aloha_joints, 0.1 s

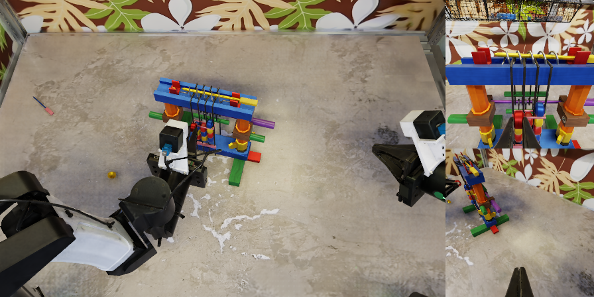R joints -23 54 32 -21 -56 -38, 277 -265 186, 69 60 -41, 66 -75 0, 0. L joints -50 102 25 77 -36 -1, 332 62 152, 97 -25 -3, -25 -97 1, 9. Camera -6 -5 720, 48 1 -88, 1 -100 -1
[-0.872, 1.786, 0.429, 1.339, -0.629, -0.011, 0.10, -0.398, 0.949, 0.560, -0.362, -0.971, -0.671, 0.00]

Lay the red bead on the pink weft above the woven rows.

[-0.866, 1.793, 0.439, 1.331, -0.627, -0.010, 0.00, -0.398, 0.949, 0.560, -0.362, -0.971, -0.671, 0.00]
